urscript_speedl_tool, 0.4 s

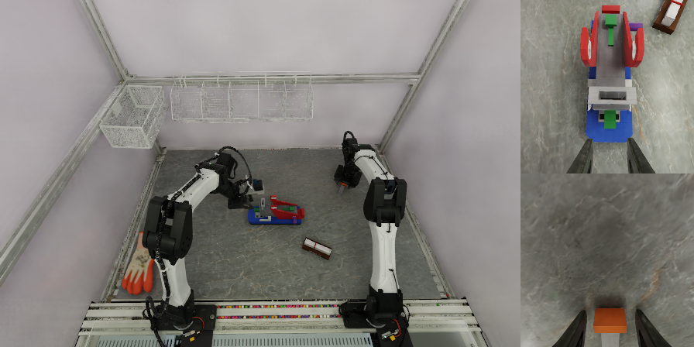R 372 867 635, 7 99 11, 88 0 -48, 46. L -45 771 476, 61 79 0, 1 -1 -100, 31. Camera 881, -1 78 63, 100 1 0

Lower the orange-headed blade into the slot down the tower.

speedl(in_tool([0.000, 0.000, -0.001, 0.00, 0.01, 0.00]), a=5) # right
rq_move(127) # right
speedl(in_tool([0.000, 0.000, 0.000, 0.00, 0.00, 0.00]), a=5) # left
rq_move(165) # left
